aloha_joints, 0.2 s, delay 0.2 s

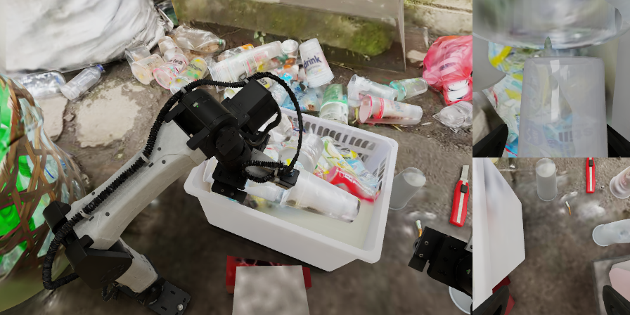R joints -13 77 98 -83 -6 -12, 277 -277 302, 47 -1 -88, 0 -100 1, 94. L joints -22 90 105 -87 5 65, 285 99 270, 25 -19 -95, -97 -7 -24, 93. Camera 20 -15 832, 44 24 -87, 46 -89 -1
[-0.388, 1.573, 1.829, -1.526, 0.081, 1.131, 0.99, -0.233, 1.345, 1.703, -1.449, -0.103, -0.211, 1.00]

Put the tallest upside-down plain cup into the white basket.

[-0.390, 1.557, 1.833, -1.522, 0.071, 1.140, 1.00, -0.233, 1.345, 1.703, -1.449, -0.103, -0.211, 1.00]
